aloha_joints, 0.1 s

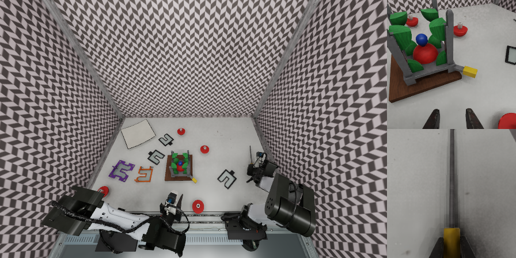R joints -30 85 18 19 -13 -13, 287 -429 14, 68 -14 -72, -21 -98 -1, 15. L joints -103 88 35 -18 -69 -70, 97 23 112, 88 -33 -35, -35 -94 1, 26. Camera -45 -55 799, 63 1 -77, 0 -100 -1
[-1.799, 1.529, 0.604, -0.312, -1.212, -1.214, 0.28, -0.523, 1.482, 0.321, 0.334, -0.219, -0.236, 0.17]

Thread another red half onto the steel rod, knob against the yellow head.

[-1.799, 1.529, 0.604, -0.312, -1.212, -1.214, 0.33, -0.523, 1.482, 0.324, 0.329, -0.219, -0.236, 0.03]
